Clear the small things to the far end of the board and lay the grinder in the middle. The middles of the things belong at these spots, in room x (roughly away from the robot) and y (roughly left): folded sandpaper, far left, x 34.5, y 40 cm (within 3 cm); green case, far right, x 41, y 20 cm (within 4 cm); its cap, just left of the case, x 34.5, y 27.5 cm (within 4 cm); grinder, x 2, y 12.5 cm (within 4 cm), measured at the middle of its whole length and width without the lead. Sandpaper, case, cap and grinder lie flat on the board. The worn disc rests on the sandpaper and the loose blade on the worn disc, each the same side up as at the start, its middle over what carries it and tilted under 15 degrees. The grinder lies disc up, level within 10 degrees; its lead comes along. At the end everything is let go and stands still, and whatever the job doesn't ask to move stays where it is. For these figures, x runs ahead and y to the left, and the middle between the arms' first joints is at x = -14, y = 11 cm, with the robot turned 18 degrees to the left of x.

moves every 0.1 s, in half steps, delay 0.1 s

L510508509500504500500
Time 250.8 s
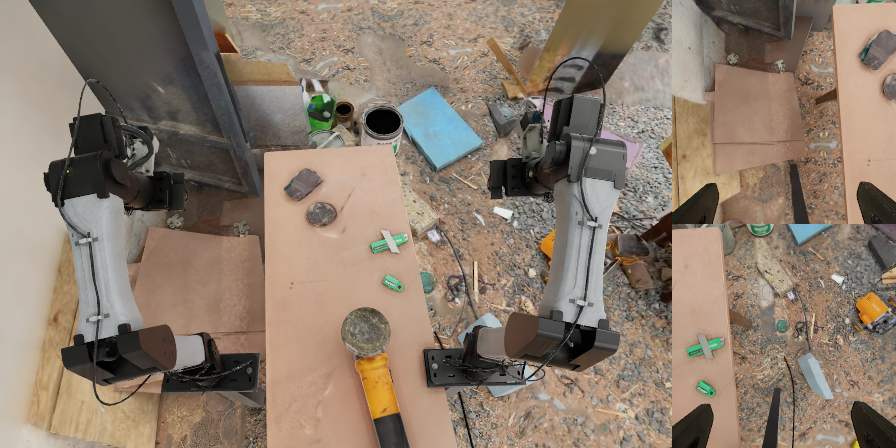C560 R580664368500589546600500500092 L410665364497590544600501503092

L520516518500508500500
L536530535500512500500
L549538547500516500500
L554544553498518499500
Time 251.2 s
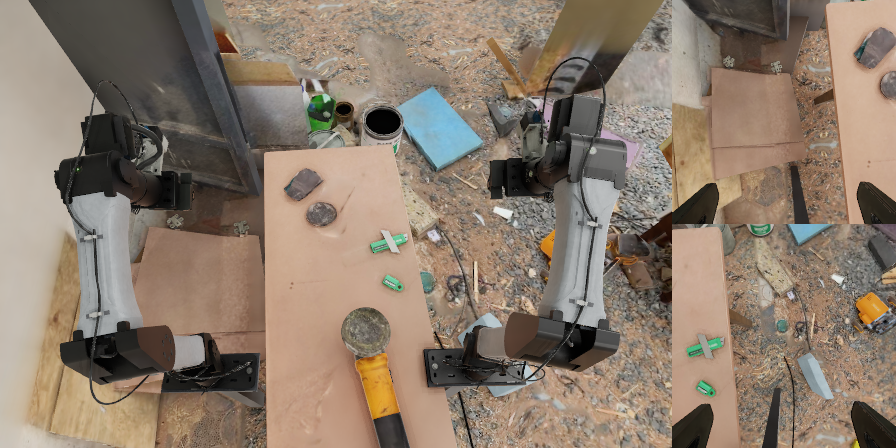C560 R580664368500589546600500500092 L415669368500590544600502496092

L552546552496518499500
L552544550498516499500
L554544551498516501500
L556544551498518501500
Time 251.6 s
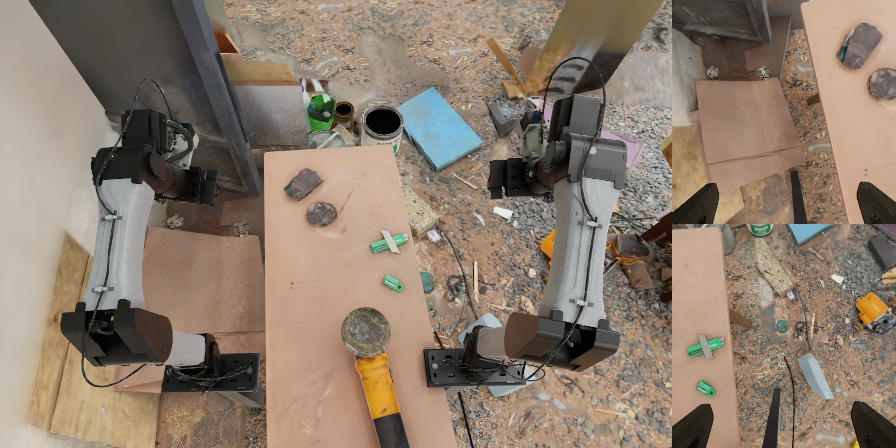C560 R580664368500589546600500500092 L424676377505590543599502485092

L554546551498518499500
L554548551498518499500
L557546549498520499500
L559546550498520499500
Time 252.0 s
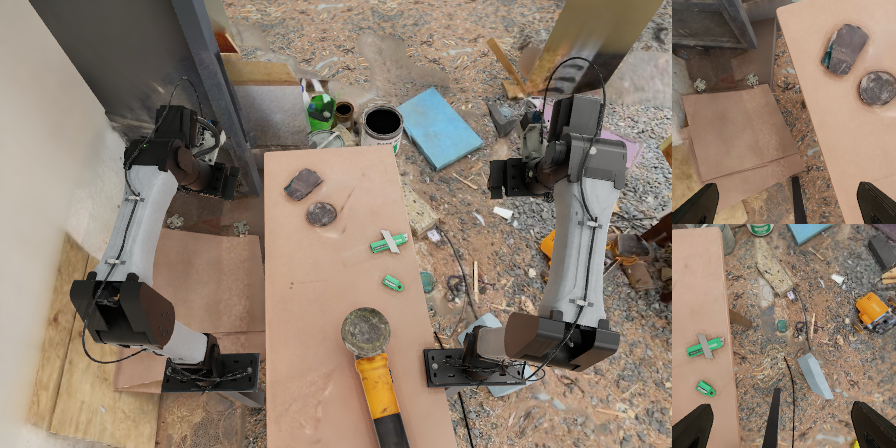C560 R580664368500589546600500500092 L432684386509591541597502476092

L561546550498522499500
L563544551498524499495
L564540553500526500495
L565532558502526499500
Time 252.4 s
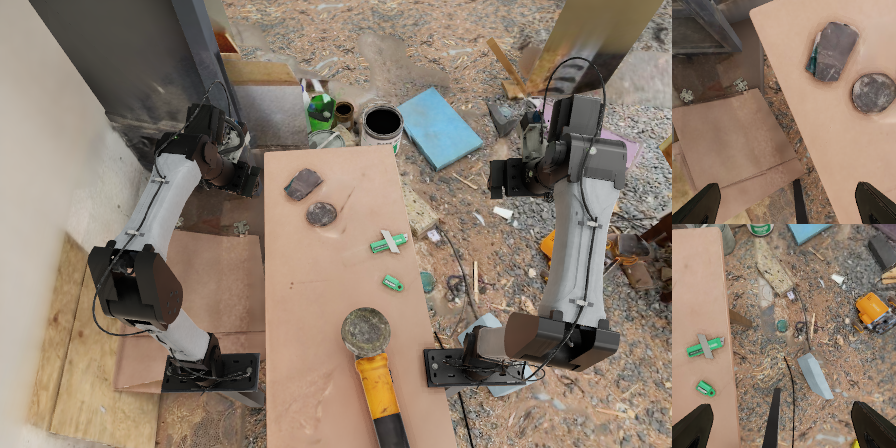C560 R580664368500589546600500500092 L441695392511593535594501466088

L568522563507526498500
L567520565507526496500
L569522563507526496500
L569524563505528495500
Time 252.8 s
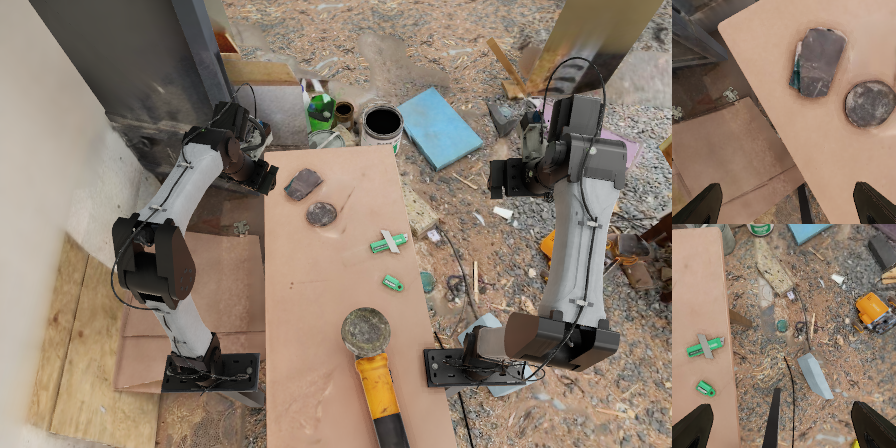C560 R580664368500589546600500500092 L449702401514593533590501457088

L572524562505528495500
L571524564507528496500
L572526562507528496500
L571530559505528495500
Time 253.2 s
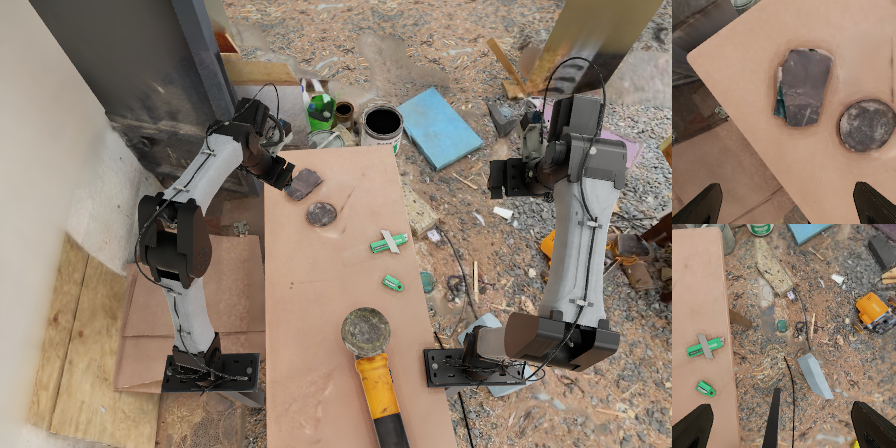C560 R580664368500589546600500500092 L458710409518594530585501447088

L567530556506526493500
L552518544506522493500
L544516535506520493500
L539512532508518494500
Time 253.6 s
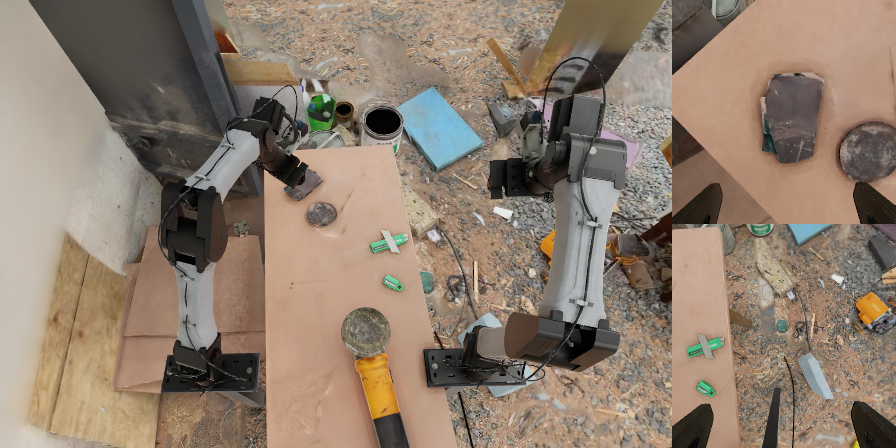C560 R580664368500589546600500500092 L464717415521594527579500439088

L539514530508518494500
L537516525505516495500
L533510522505514495500
L530504519506512493500
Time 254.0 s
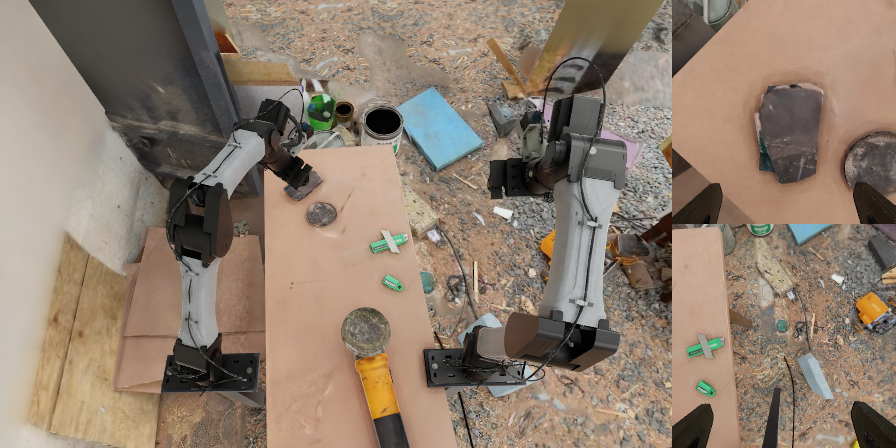C560 R580664368500589546600500500092 L466721417522594525576500436088

L526502518508510494500
L524504517508508494500
L523510513505508495500
L521520506501508496500
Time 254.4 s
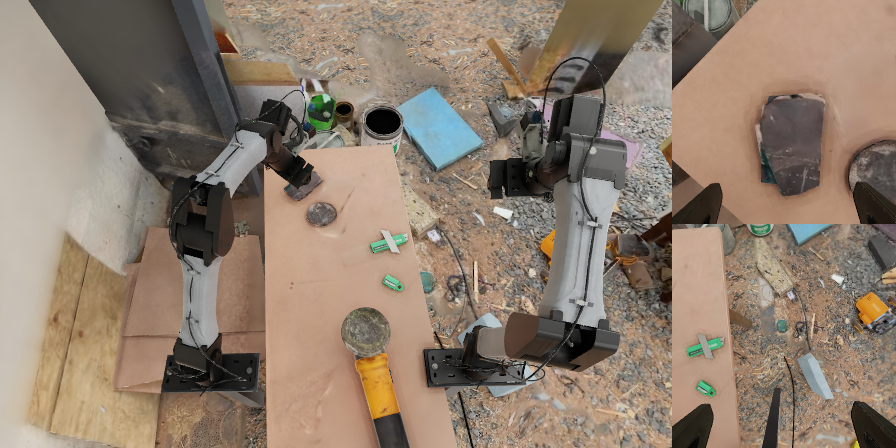C560 R580664368500589546600500500092 L467721420523593528576501435088

L520522502499508496500
L519518499499506496500
L519514499499506496500
L517512499499506498500
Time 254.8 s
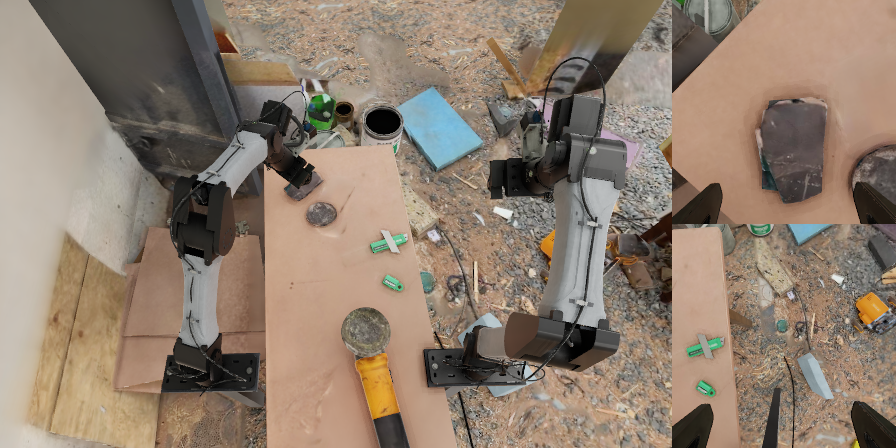C560 R580664368500589546600500500092 L467723420523593528575501434088

L517512499499506496500
L517512499499506496500
L515510498499506498500
L509508496
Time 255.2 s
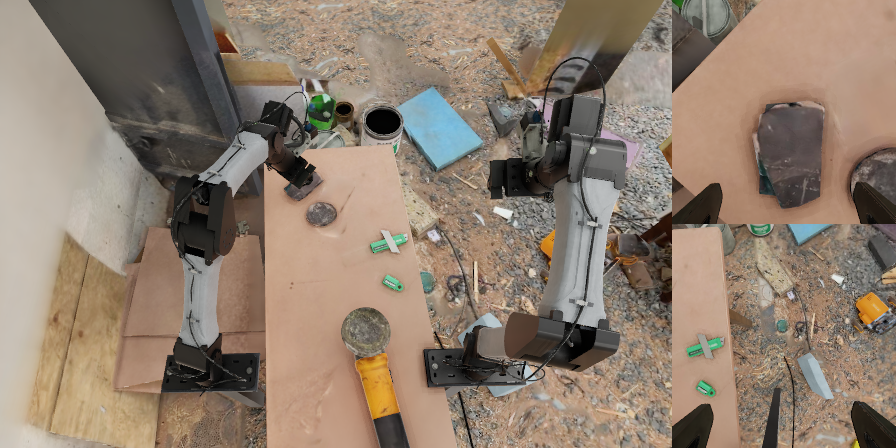C560 R580664368500589546600500500092 L469724420525593528574500433088

L504504499
hold
L499496502
L499496502
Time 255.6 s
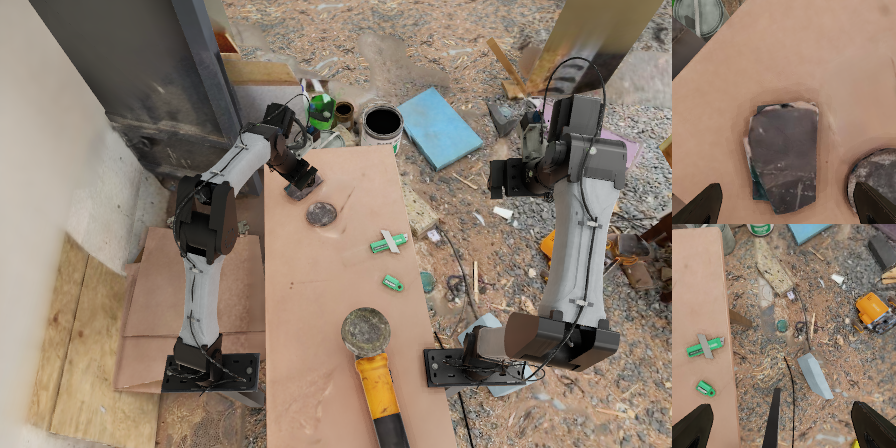C560 R580664368500589546600500500092 L470725420526593527573500432088

L499496502
L499496502
L499496502
L499496502
L499496502
L499496502
L499496502
L499496502
L499496502
L499496502
L499496502
L499496502
L499496502
L499496502
L502510509502496501500
L504522516502492501500
L506540516500490500500
L504552514498488499500
L504552507498488501500
L501548502498488501500
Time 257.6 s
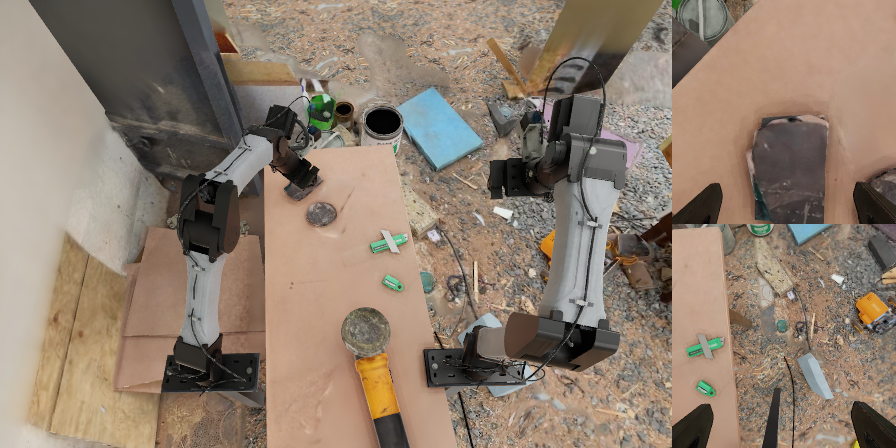C560 R580664368500589546600500500092 L471729423526592530575501434088

L501544496495488503500
L497548489493490502500
L496552486491492504500
L496552486491494504500
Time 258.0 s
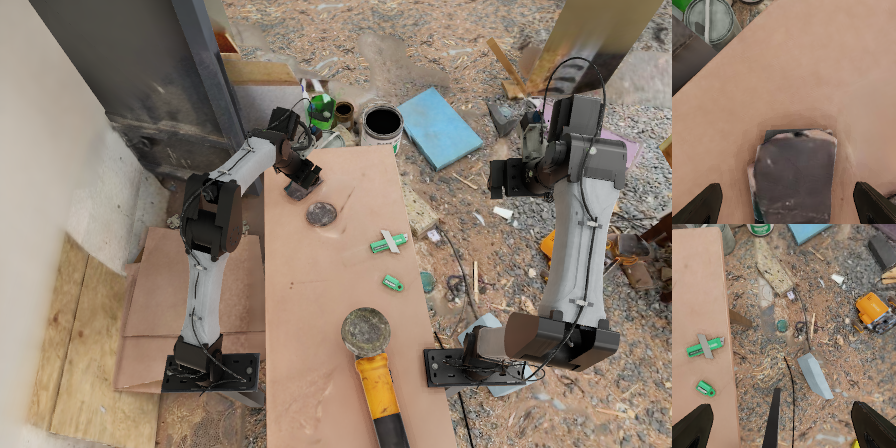C560 R580664368500589546600500500092 L472731425525591532577501437088

L497552489493496504500
L497548489493496502500
L496542486493496502500
L496538484493496502500
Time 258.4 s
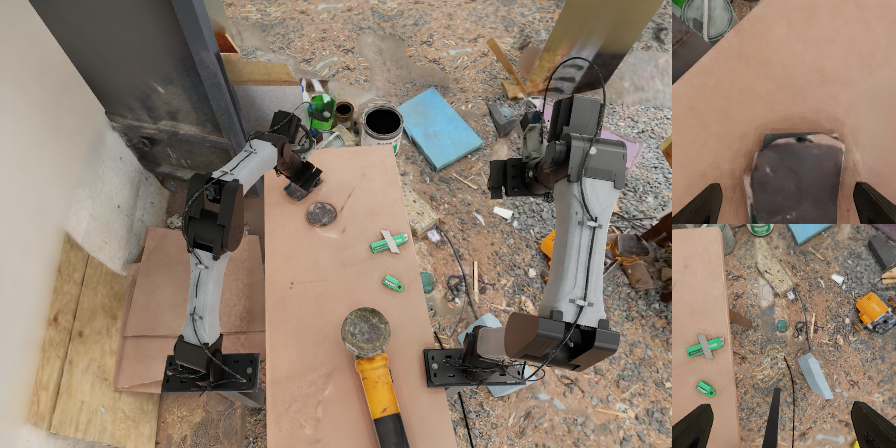C560 R580664368500589546600500500092 L472734425525592532578501437088

L496534484493496502500
L496532484493496502500
L496532486493496502500
L496532486493496502500
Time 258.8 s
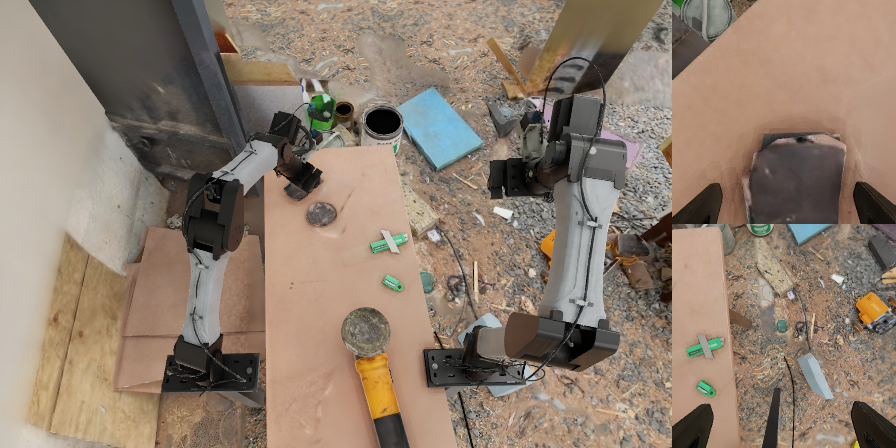C560 R580664368500589546600500500092 L472735424525592532578501437088

L497526489495498503500
L498516493
L499506498
hold
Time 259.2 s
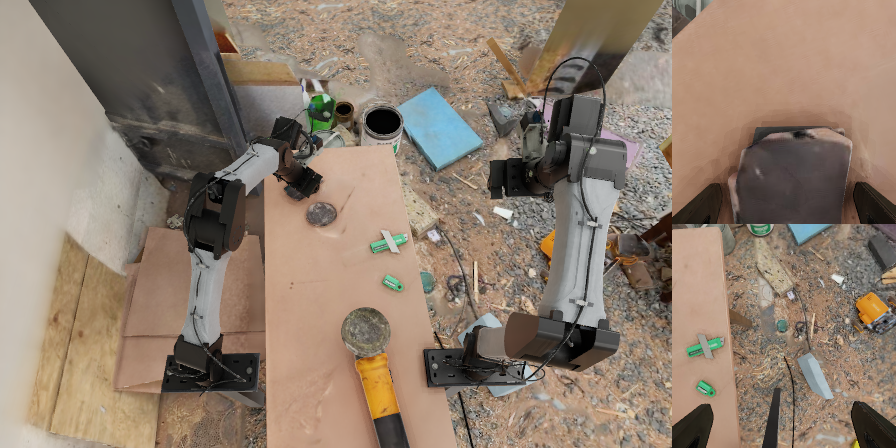C560 R580664368500589546600500500092 L471738423523593530578500438088

hold
hold
L500500500500500500460
L500500500500500500460
L500500500500500500473
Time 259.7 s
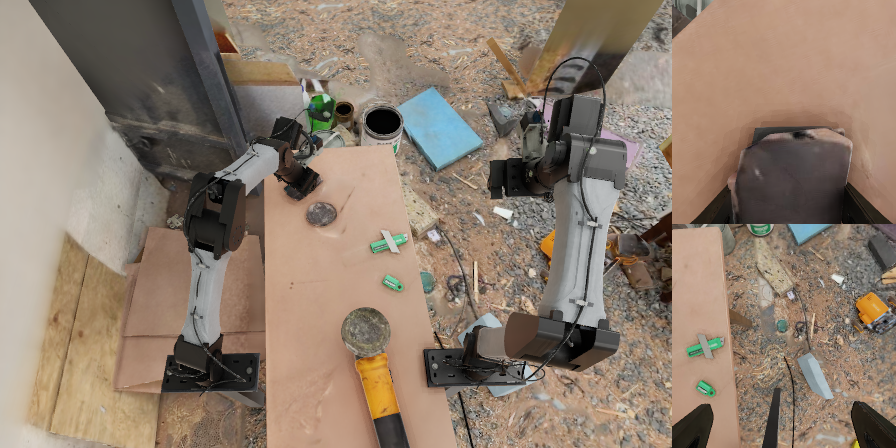C560 R580664368500589546600500500092 L471738423523593530578500438064

L500500500500500500476
L500500500500500500476
L500500500500500500476
L503486505502500499490
L504472509505500497490
L505448518509496496490
L506422524512492495490
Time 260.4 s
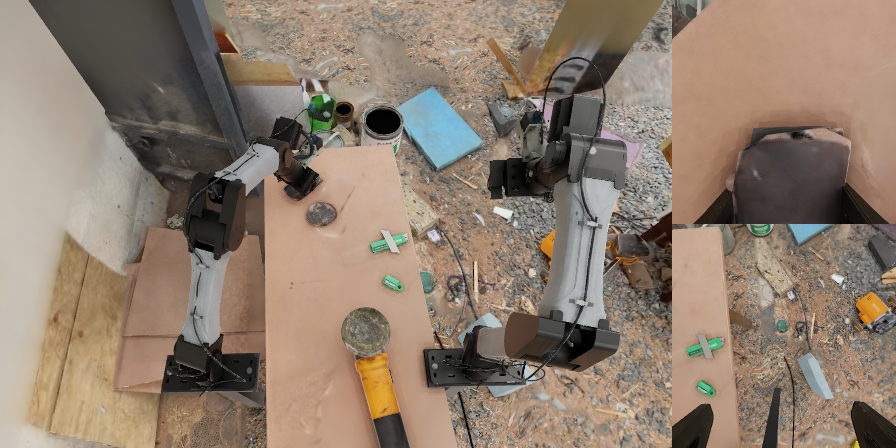C560 R580664368500589546600500500092 L471738423523593530579500438064

L492410542512486495490
L481404561512480495490
L467430574509476496490
L455474570504476499490
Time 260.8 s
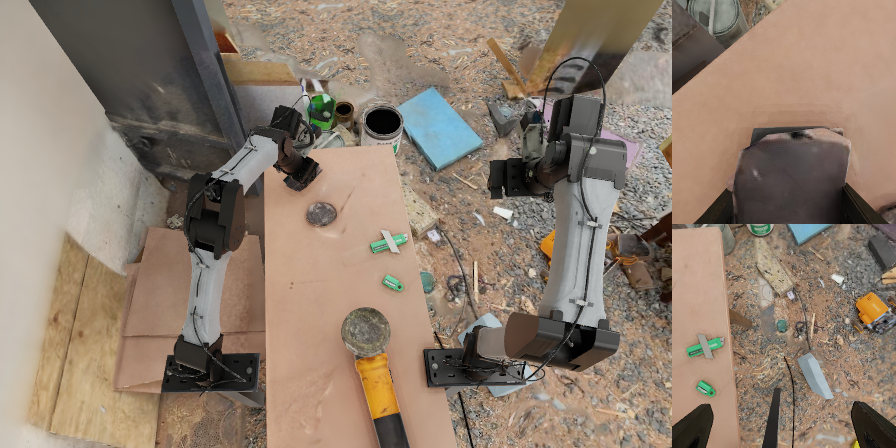C560 R580664368500589546600500500092 L472727429523591534582501443064

L451506549498478501490
L456524529495480503490
L471516521500484500490
L480506519502486501490
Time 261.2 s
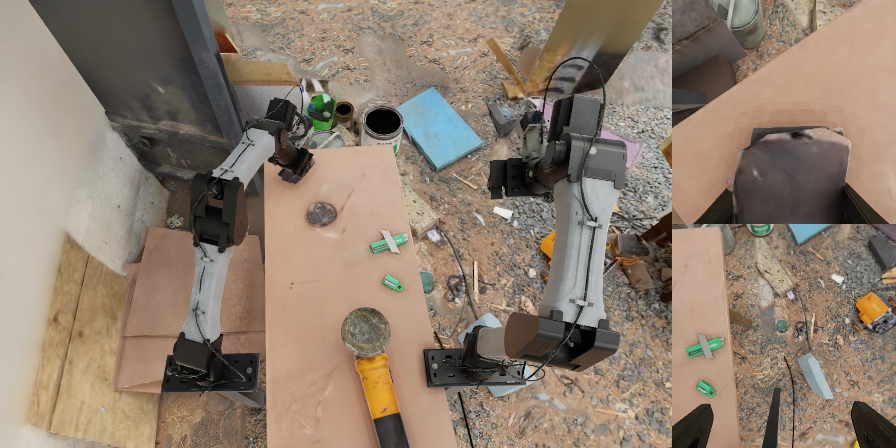C560 R580664368500589546600500500092 L466733433518593532587500451064

L480504519502488501490
L479510515500488500490
L483508516502492499490
L485500517504494499490
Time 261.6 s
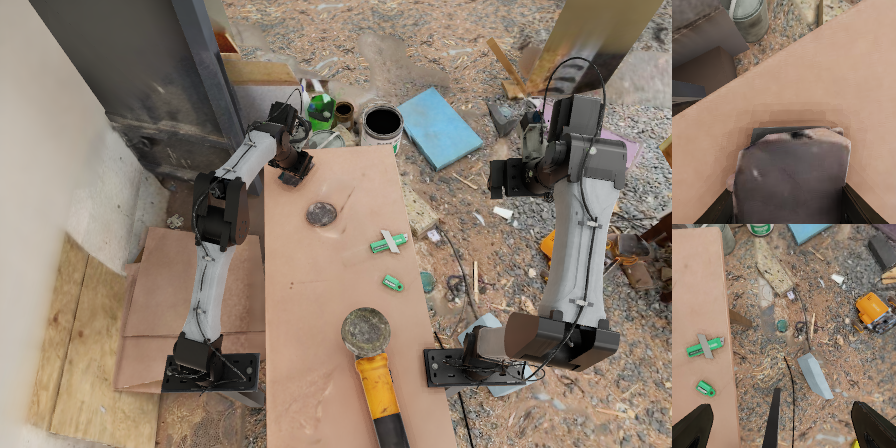C560 R580664368500589546600500500092 L466736434516593532589500454064

L484502514504494499490
L481510509
L482514505
L481510503
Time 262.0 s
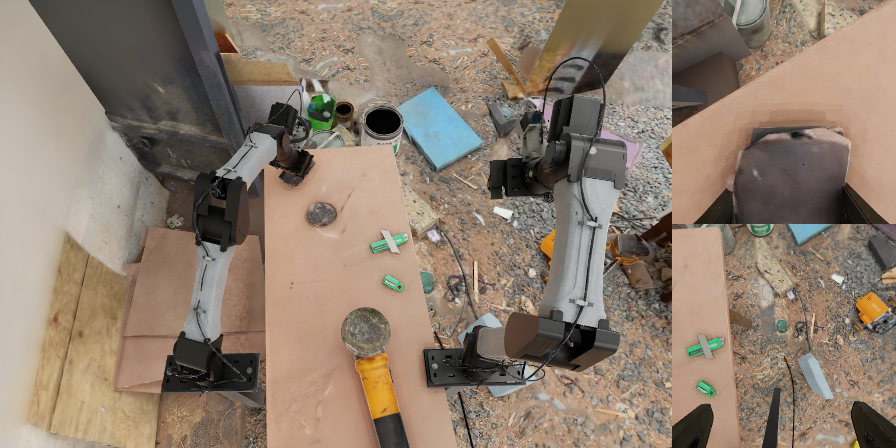C560 R580664368500589546600500500092 L466737435517593534589500455064

L482504505
L482502505
L482502505
L482502505
L482502505
L484500504
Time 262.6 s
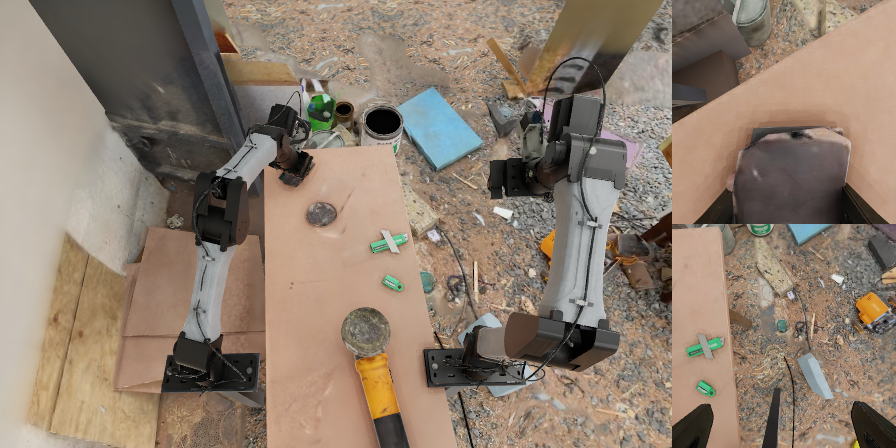C560 R580664368500589546600500500092 L465737435516593534590500456064

L489500503
hold
hold
hold
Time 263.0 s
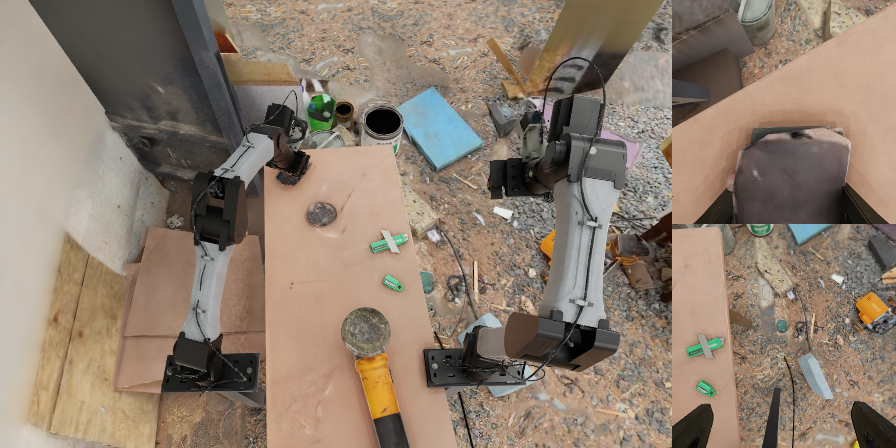C560 R580664368500589546600500500092 L463737435516593534590501457064

hold
L502500499498500499518
L502500499498500499518
L502500501500500500514
L502496501
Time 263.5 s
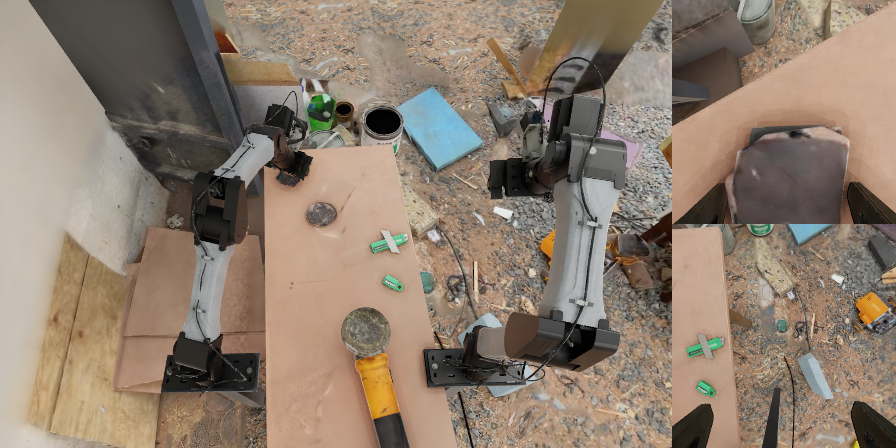C560 R580664368500589546600500500092 L463738435515593534590501457080

L502494501
L502494501
L504478507504502499500
L504464514509502498500
L508438515511504497500
L512414516514508496500
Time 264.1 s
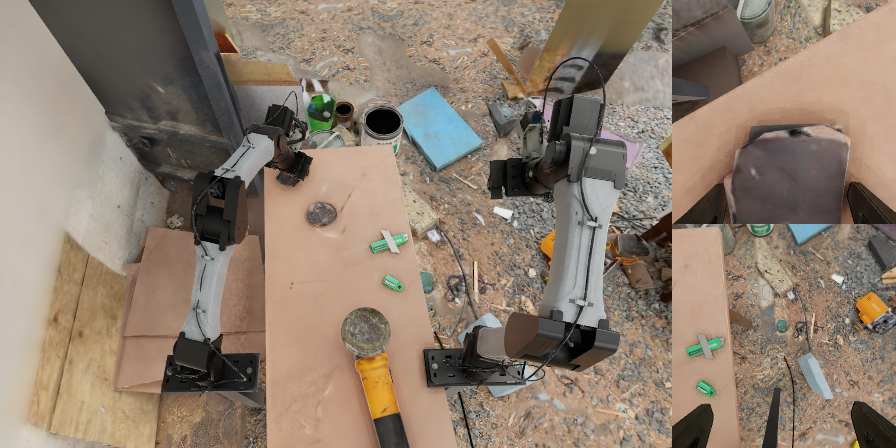C560 R580664368500589546600500500092 L463738435515593533590500457080

L523404494513520497500
L531400471513534497500
L540406447511544497500
L545416428507550498500
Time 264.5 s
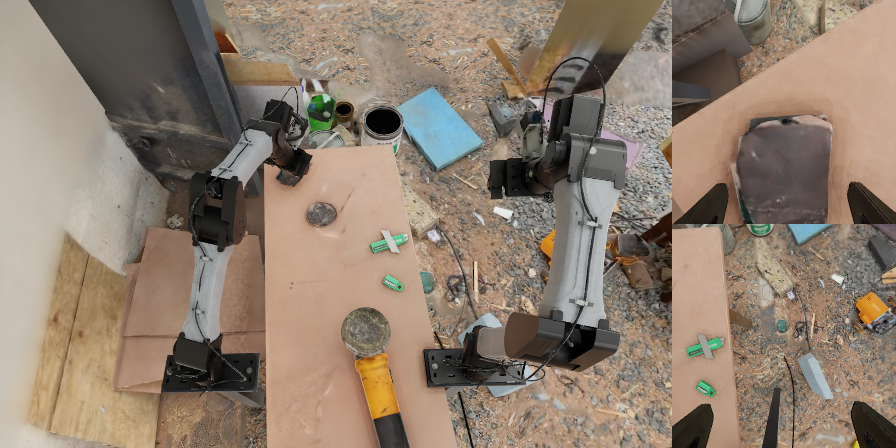C560 R580664368500589546600500500092 L464731432518593532587501450080

L554436418505552497506
L558456412503554497506
L557466410503556497506
L555466416505556495500
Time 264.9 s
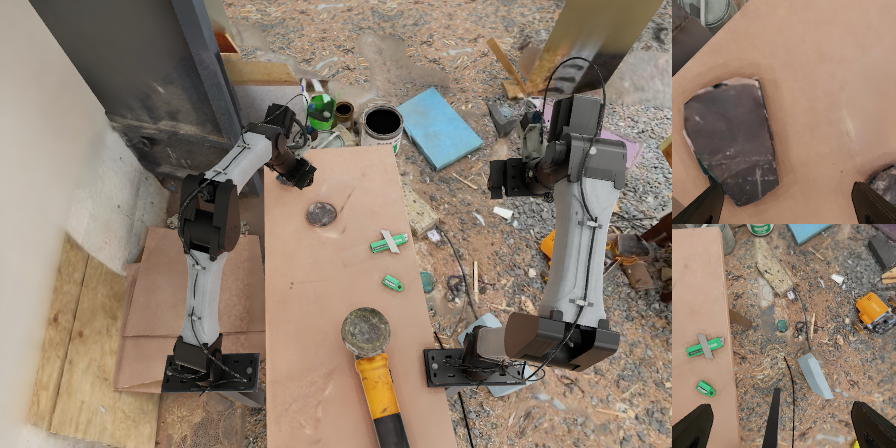C560 R580664368500589546600500500092 L469729418523594523573499432087

L557464423508556494500
L554462432510552493500
L548462447513544491500
L542468456511538491500
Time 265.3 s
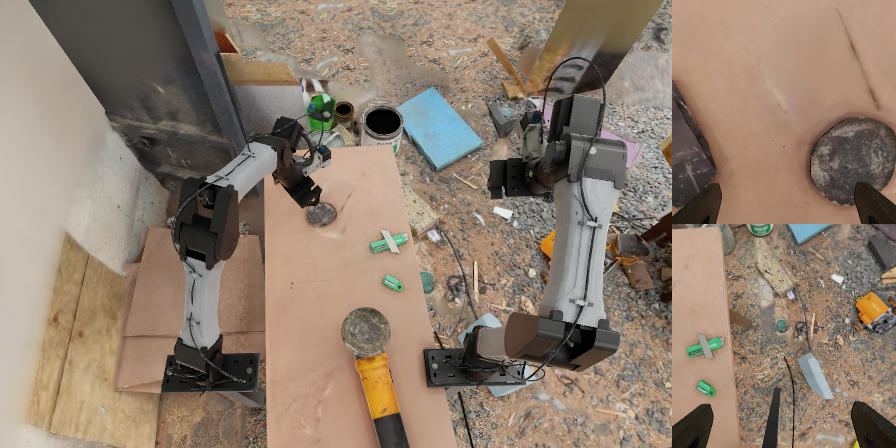C560 R580664368500589546600500500092 L475730407528595516556497417089

L536470460511532491500
L533472464510530493500
L532470467510528493500
L530468475510524493500
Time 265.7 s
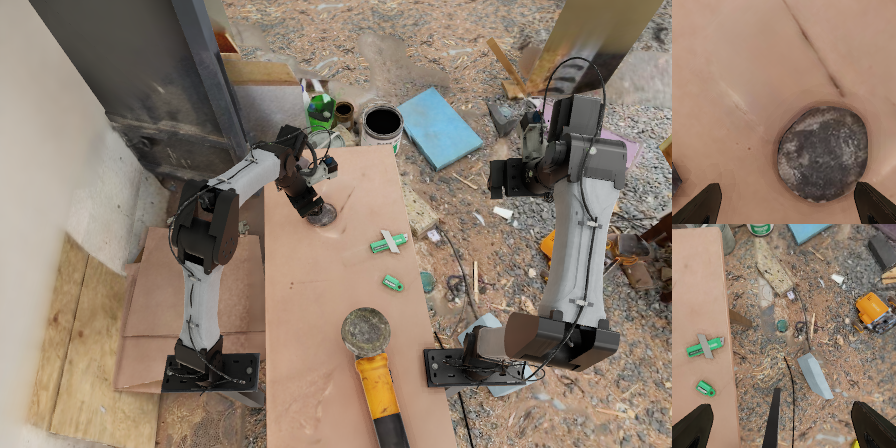C560 R580664368500589546600500500092 L478731401530595512547497412089

L526466482511520491500
L525468484509518490500
L526470482508518492500
L526472480508518492500
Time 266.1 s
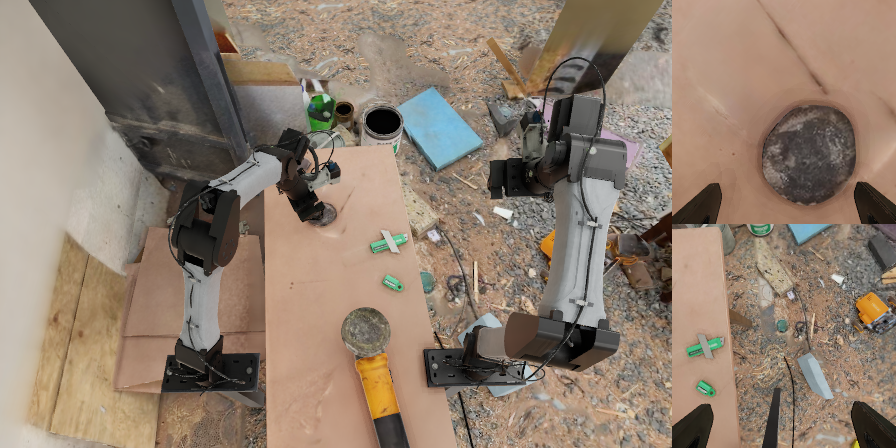C560 R580664368500589546600500500092 L479732400531594511542497409089

L526474480508518492500
L523468484509516490500
L522464489511514491500
L521462493511512491500
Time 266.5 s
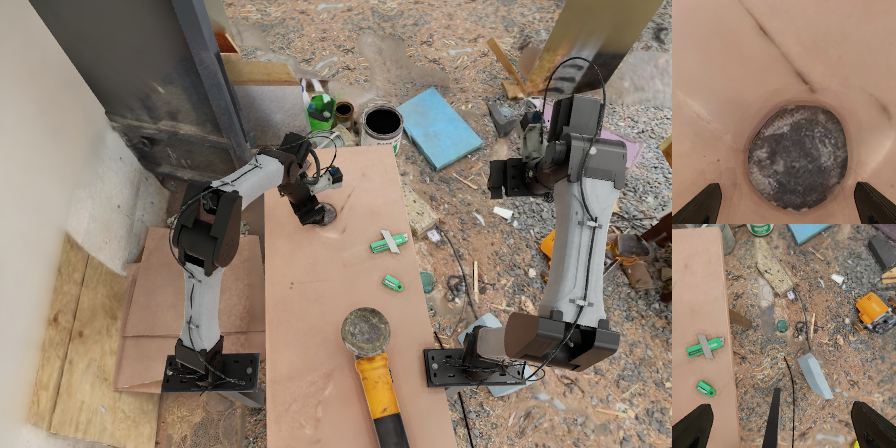C560 R580664368500589546600500500092 L480733398532594509539496408089

L520460495510510493500
L521462493508510492500
L521462493508510492500
L516468494508508492500
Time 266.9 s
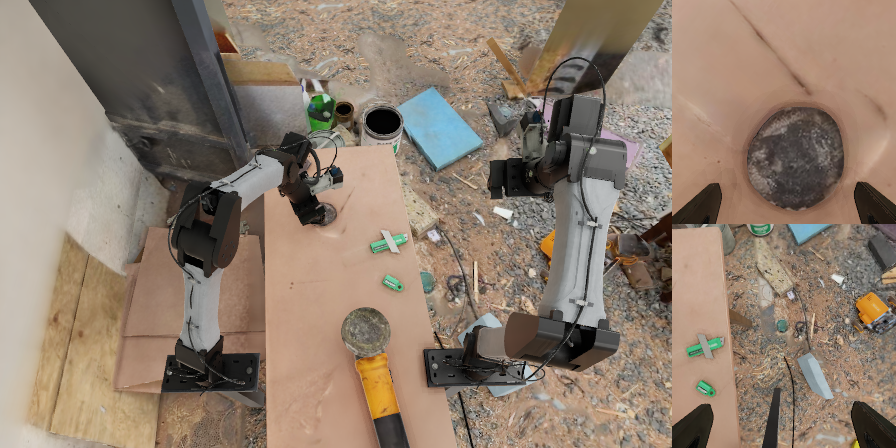C560 R580664368500589546600500500092 L481731398533594511536498407089

L509482496505504495500
L503496497
L501504498
L501506498
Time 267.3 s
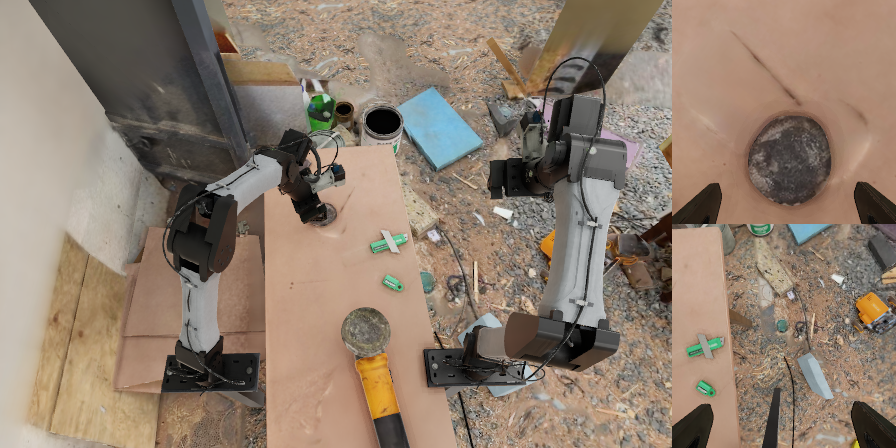C560 R580664368500589546600500500092 L482728397536592513534500406089

L498504499
L498504499
L500504500
L498504499
L498504499
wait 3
L502508501
L504516501
L506528502
L506538500
L503540497
L501544496493500502500
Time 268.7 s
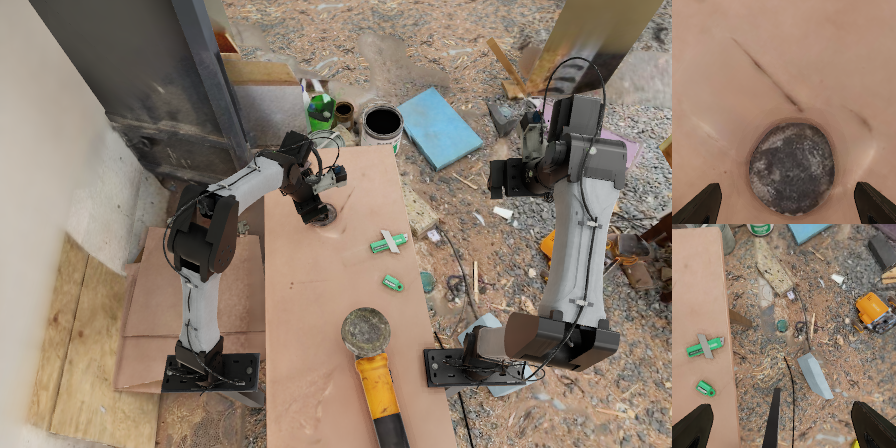C560 R580664368500589546600500500092 L484729398537592515534502406089

L499548496493498504500
L499548496493498504500
L499546496493498504500
L499540496493498502500
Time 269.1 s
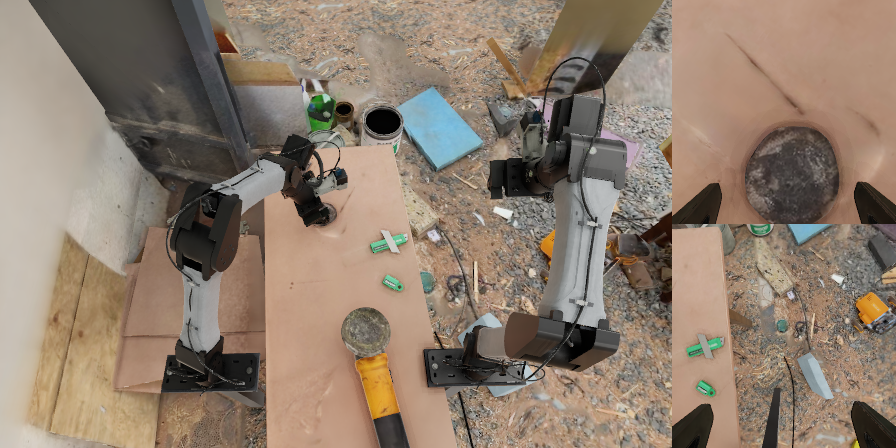C560 R580664368500589546600500500092 L484733398537592515534501406089

L499540496493498502500
L499542496493498502500
L499540496493498502500
L500536494493498504500
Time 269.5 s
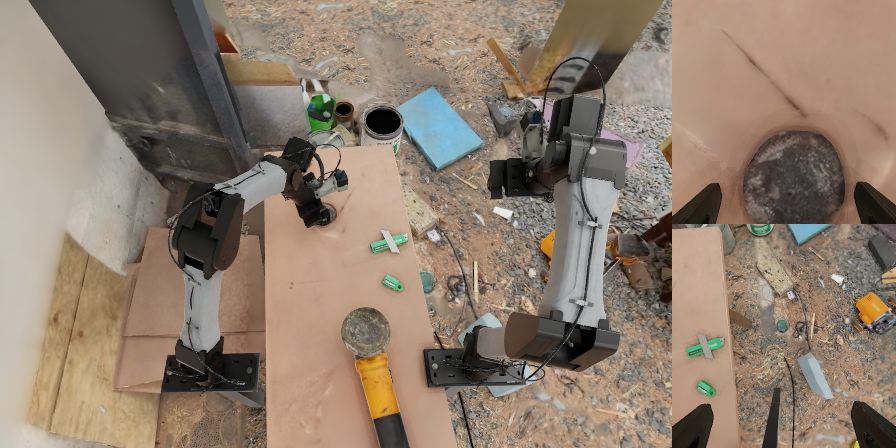C560 R580664368500589546600500500092 L484735398537592515534502406089

L500530494493498504500
L499526496493498502500
L497526495493498502500
L497526497493498502500
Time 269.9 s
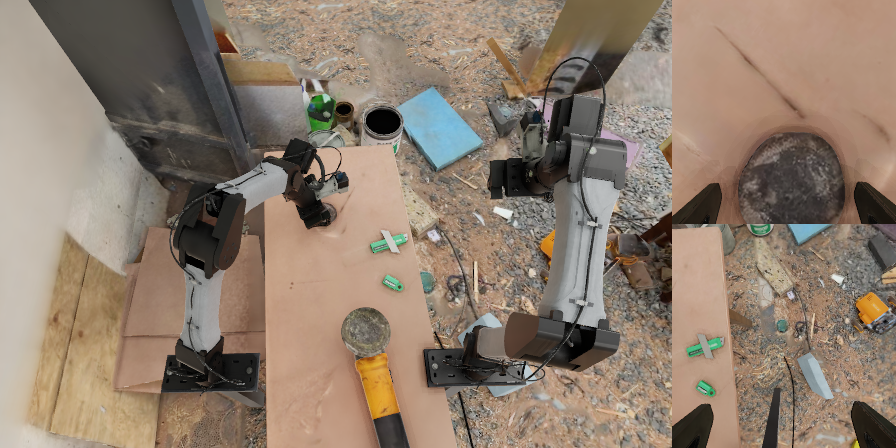C560 R580664368500589546600500500092 L484736398537592514533501406089

L497520497495498503500
L498510499
hold
hold
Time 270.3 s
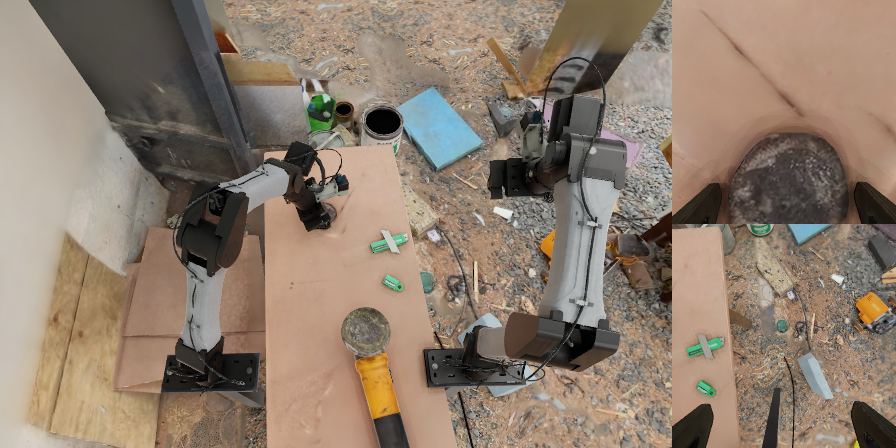C560 R580664368500589546600500500092 L484738397536592512533499406089

L499502502500498500464
L499502502500498500464
L499502502500498500480
L499502502500500500481
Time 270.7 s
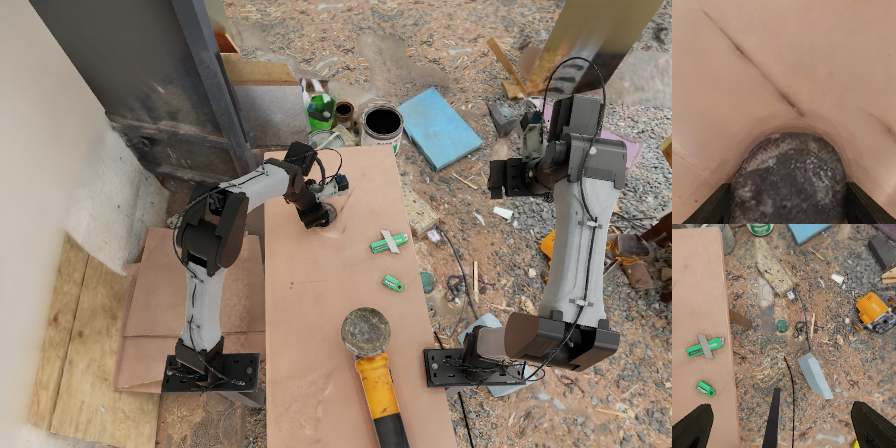C560 R580664368500589546600500500092 L484738397536592512534499406073

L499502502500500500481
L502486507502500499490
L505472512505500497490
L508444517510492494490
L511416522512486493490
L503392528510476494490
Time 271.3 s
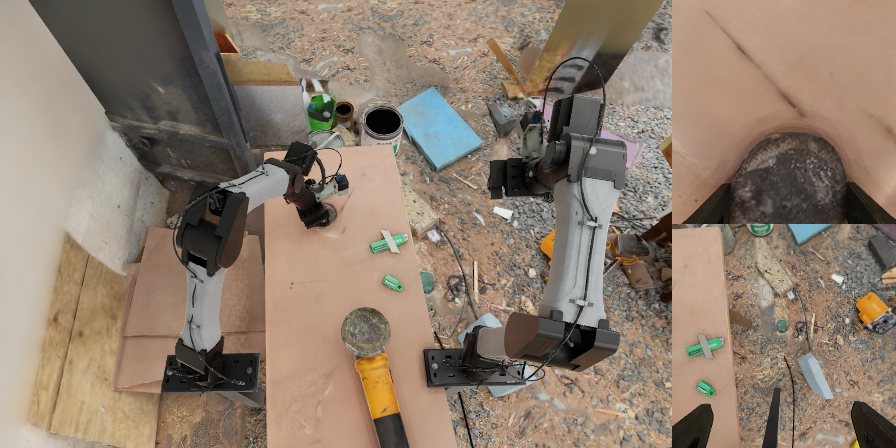C560 R580664368500589546600500500092 L484738397536593512537498407073

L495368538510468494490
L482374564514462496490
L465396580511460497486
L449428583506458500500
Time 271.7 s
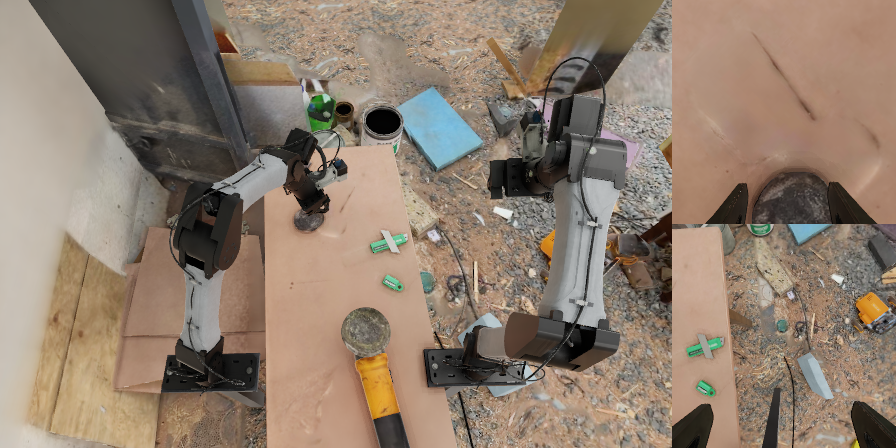C560 R580664368500589546600500500092 L484726402534593517550498413053

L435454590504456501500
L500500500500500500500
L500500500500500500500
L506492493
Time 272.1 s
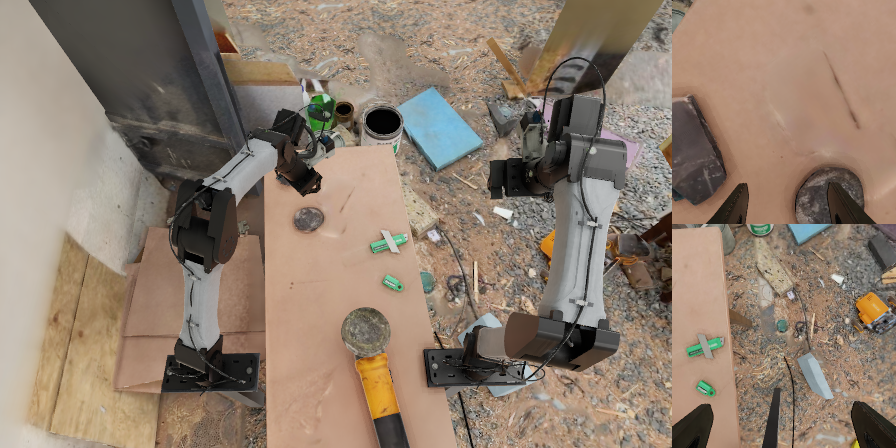C560 R580664368500589546600500500092 L479724409531593521560498420053

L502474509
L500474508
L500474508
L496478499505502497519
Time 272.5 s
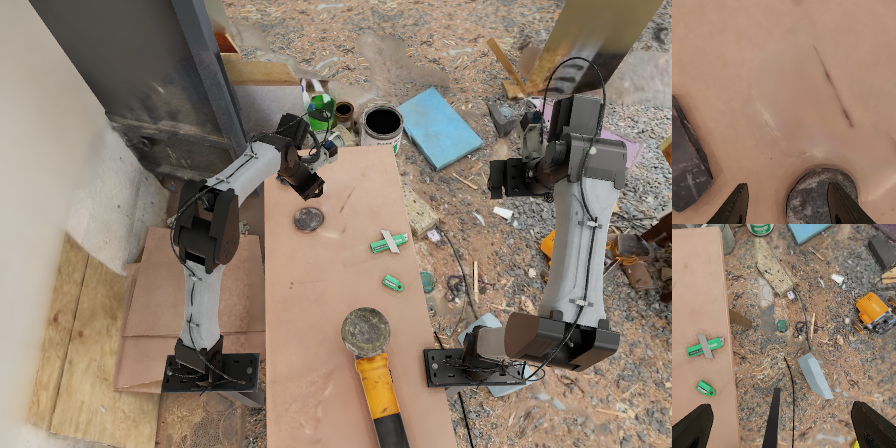C560 R580664368500589546600500500092 L479724409531593521560498420053

L493480490507504498519
L486488467507506498529
L481488451507510498520
L484474460509510498509
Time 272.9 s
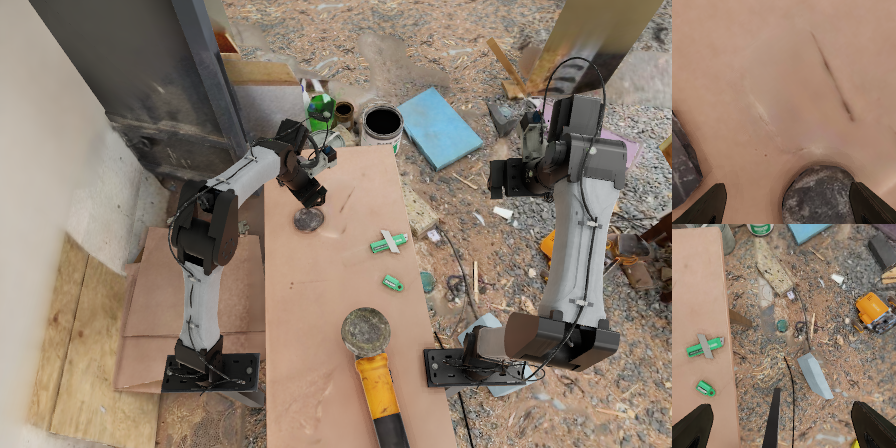C560 R580664368500589546600500500092 L477728404530593519559497420091

L490466470511510497500
L491468474511508497500
L489474472509508496500
L490476476509508496500
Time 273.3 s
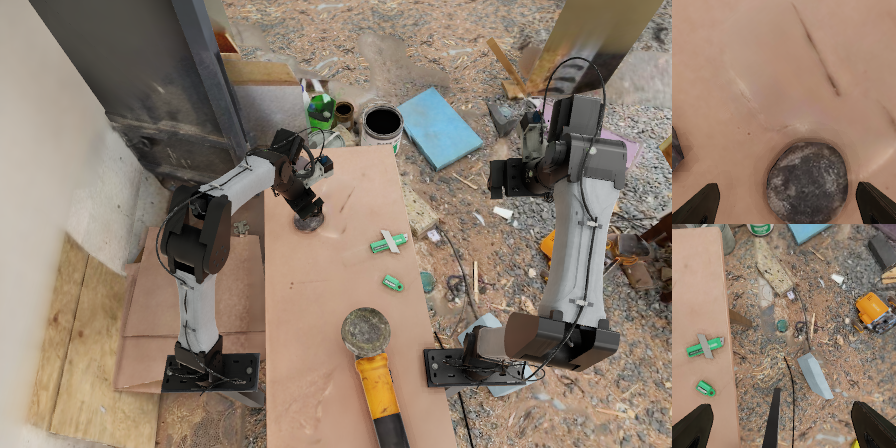C560 R580664368500589546600500500092 L476728399531593520557498418091

L493474479509508496500
L493474481509508496500
L494472484509508496500
L494472484509506496500
